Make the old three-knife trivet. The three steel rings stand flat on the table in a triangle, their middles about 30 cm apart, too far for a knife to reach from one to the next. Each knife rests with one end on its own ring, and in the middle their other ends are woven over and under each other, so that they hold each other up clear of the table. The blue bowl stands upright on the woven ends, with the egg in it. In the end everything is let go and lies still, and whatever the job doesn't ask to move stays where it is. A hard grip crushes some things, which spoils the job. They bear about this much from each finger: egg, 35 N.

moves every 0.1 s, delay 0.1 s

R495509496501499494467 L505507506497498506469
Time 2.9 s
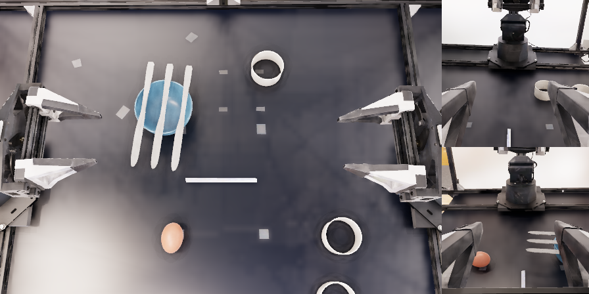C574 R536628289400498498498501600061 L454628291600500499499496400060

R490519493501497488467 L510513512494495511469
R485534485502495477480 L516522525489490520482
R482541481503493471500 L518527534485486525500
R486548477505491466500 L515531540481483528500
R491550477505491465500 L510532541480481528500
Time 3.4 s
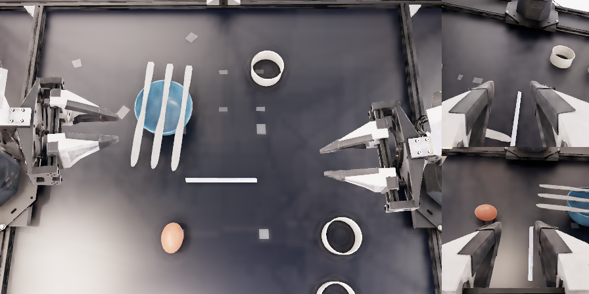C574 R531645283407535491490498599029 L459642301594534511518480404030

R498550478506491464500 L503531541480479528500
R503549478507491464500 L498530541481478527500
R512546479509490464500 L491529540481477527500
R517543481509490464500 L487527539481476526500
R524539483510490462500 L481524537480474526500
